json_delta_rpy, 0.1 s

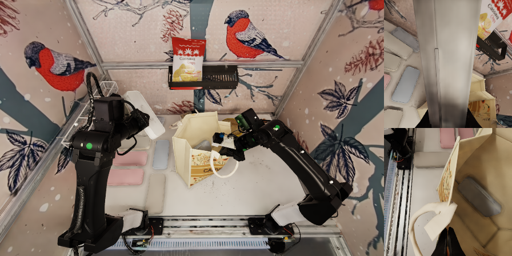R 218 -59 300, 4 64 -77, 100 -3 2, 4. L 289 244 449, 82 -20 -53, 17 -81 56, 27. Camera -124 58 887, 64 1 -77, 0 -100 -1

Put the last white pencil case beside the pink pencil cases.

{"right": {"grip": 0.00}, "left": {"position": {"x": -5.6, "y": 8.0, "z": -13.3}, "rotation": {"roll": -1.7, "pitch": 1.8, "yaw": 1.2}, "grip": 0.23}}
